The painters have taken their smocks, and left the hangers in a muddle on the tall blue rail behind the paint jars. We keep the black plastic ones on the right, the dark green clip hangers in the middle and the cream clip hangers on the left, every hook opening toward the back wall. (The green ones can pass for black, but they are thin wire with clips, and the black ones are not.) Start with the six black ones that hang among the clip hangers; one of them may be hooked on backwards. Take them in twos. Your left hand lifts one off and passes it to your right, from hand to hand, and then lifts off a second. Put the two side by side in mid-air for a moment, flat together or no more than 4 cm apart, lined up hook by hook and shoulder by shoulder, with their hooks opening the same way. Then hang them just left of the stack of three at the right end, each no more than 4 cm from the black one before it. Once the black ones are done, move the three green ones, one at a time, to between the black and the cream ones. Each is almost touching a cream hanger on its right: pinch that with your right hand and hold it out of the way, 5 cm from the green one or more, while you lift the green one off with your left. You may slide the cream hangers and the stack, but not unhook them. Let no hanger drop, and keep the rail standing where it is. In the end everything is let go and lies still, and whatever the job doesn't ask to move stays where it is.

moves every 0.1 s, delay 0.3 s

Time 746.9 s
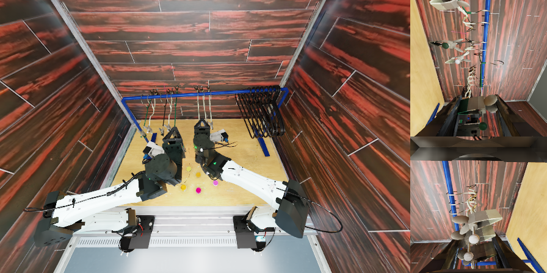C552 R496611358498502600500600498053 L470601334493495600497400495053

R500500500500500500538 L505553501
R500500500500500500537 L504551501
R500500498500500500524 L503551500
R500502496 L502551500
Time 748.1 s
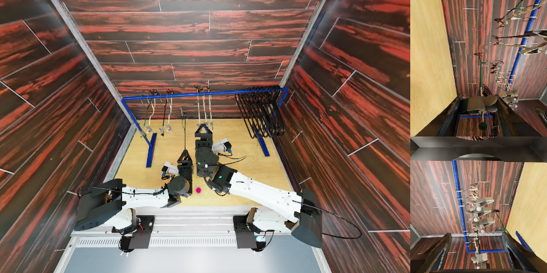C552 R498609342495500600498600500089 L477643335493496600498400495053

R561513495492486494500 L560519504496503510490
R554513495492484495500 L564522504496503510490
R549509496493484496500 L565523504496503511490
R544507496494484498500 L566523504496503511490
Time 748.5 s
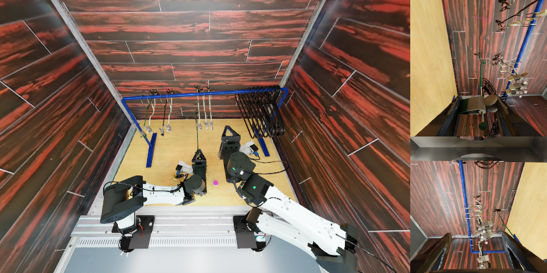C552 R529604337494499600497600501089 L497643337496496600497400496053

R535506499494483499500 L564519505496503512490
R528504504494481500500 L562516505496503512490
R522500504496485501500 L542494504497502511490
R521496503498489501500 L525474502497502510490
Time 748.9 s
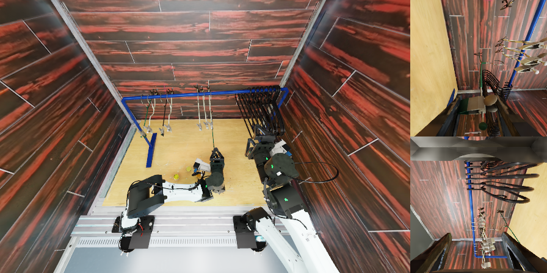C552 R555601335496498600499600502089 L518643340498496600499400496053

R510498502499493501500 L510463500497501509490
R507497502500499501500 L504456500497501508490
R500495502 L500453499498501508490
R500495502 L498449498498501507490
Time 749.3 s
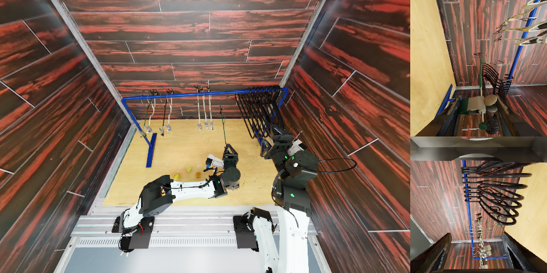C552 R567603336493502600498600498089 L529634342499497600501400497053

R500495502 L499451498498501508490
R501495502 L501455499497501510490
R501495502 L500460499498501508490
R502495502 L500464498498501507490
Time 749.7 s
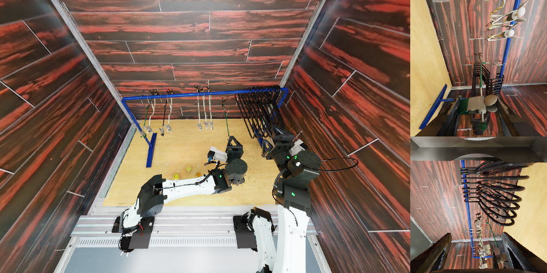C552 R567603336492502600498600498089 L530618342499497600502400497053

R502495502 L501483499499501505490
R502495502 L503497499499501504490
R502496501 L507514500498501506490
R501498501 L507517500498501507490
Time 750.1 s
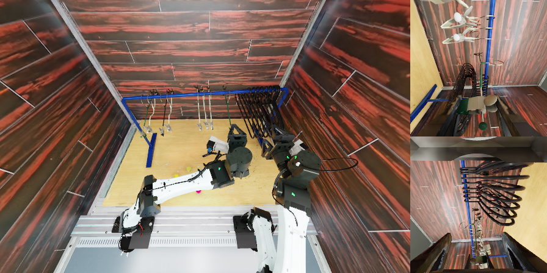C552 R567603336492502600498600498089 L528598342499496600497400496053

L507517500498501507490
L507516500498501506490
L507516500498501506490
L507516500498501506490
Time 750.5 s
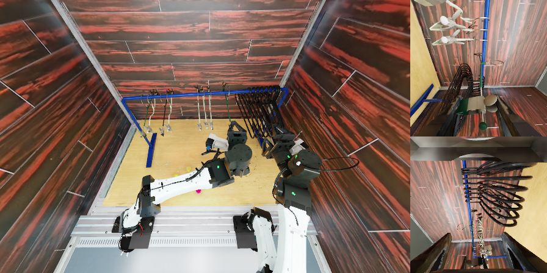C552 R567602337492501600497600499089 L528598342499496600497400496053

L507515500498501505490
L507513500499501504490
L506512500499501503490
L505510500
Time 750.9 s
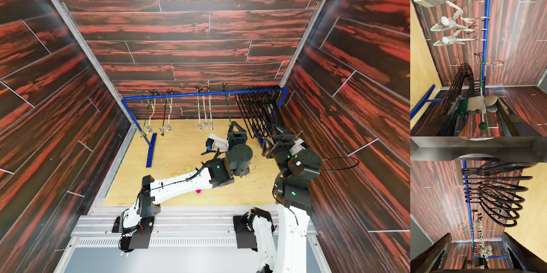C552 R567602337492501600497600499089 L528598342499497600499400497053

L504507500
L503504500
L502500500
hold
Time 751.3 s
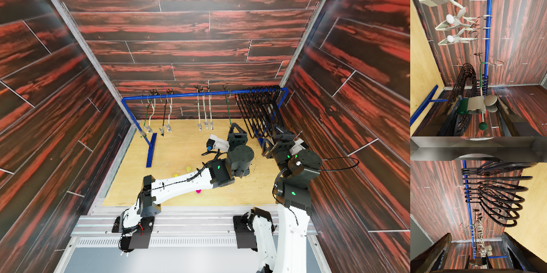C552 R567602337492501600497600499089 L529601342499498600502400498053

hold
hold
hold
hold
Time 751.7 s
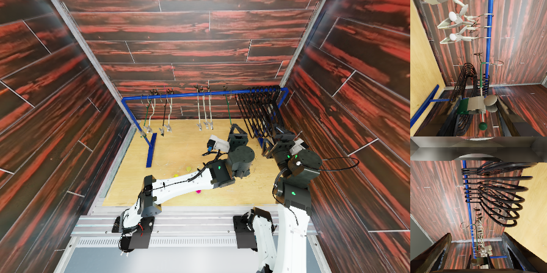C552 R567602337492501600497600499089 L530602342500498600503400498053

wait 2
L503500512500502501490
L507501524499504502490
L506497531499504501490
L502494534500503499490
L496496532501502498490
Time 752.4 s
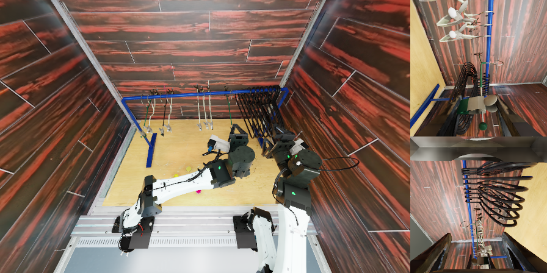C552 R567602337492501600497600499089 L532602342503498600503400498053

L496498527501502496490
L500505522501501497490
L503511519
L504515515
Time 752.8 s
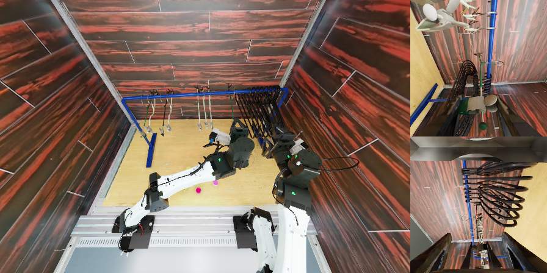C552 R567602337492501600497600499089 L533602351505498600503400498053

L503514511501497497490
L501512507502496495490
L501515505502495495490
L498508504501496497490
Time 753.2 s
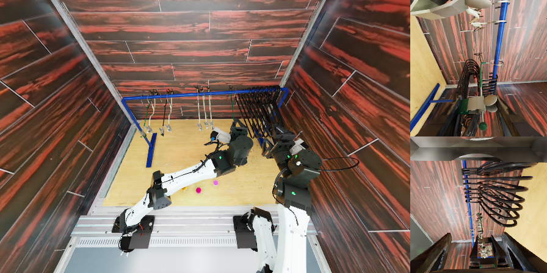C552 R567602337492501600497600499089 L535609355507499600504400499053

L496504505500497499490
L494504505500496501538
L494504505500497501538
L494501501500496501525
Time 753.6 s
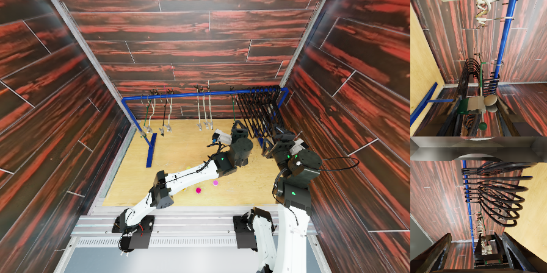C552 R567602337492501600497600499089 L537611356507498600500400498053

R499500500 L494499499500496500500
R500500499 L490497485501495498500
R501501499499501500500 L486495471501493497500
R498503499499506500500 L479494452501494496500
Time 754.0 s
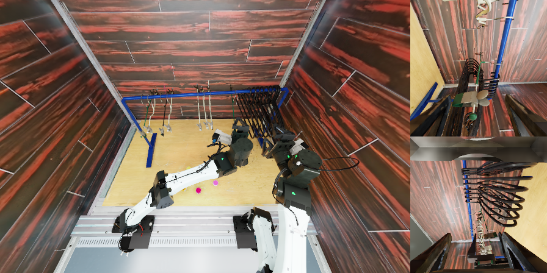C552 R567602337492501600497600499089 L537611356506498600500400498090

R496505499499511500500 L470478438502495492500
R482506501499512500500 L441464456504495488500
R477509504498514500500 L418457480505495486500
R467507502500514500500 L400463498504494488500
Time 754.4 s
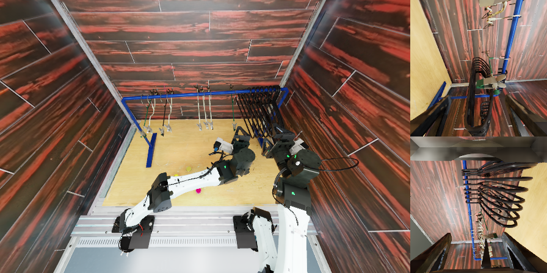C552 R566602337493501600497600499089 L538620347505500600507400500090

R465504500501515501500 L395470505503492491500
R459502500502516502500 L399480502502494494500
R455502502502516503500 L405488497501496497500
R446505503501514503500 L408493496501497499500
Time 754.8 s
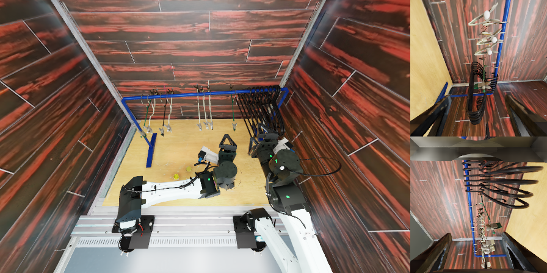C552 R547600336492498600497600502089 L513615337504498600503400498090

R440505502501510503500 L409495496500497499500
R436503500501508503500 L410497496500498500500
R433500499501505503500 L412500495499499501500
R433500498501504503500 L414505495498500502500
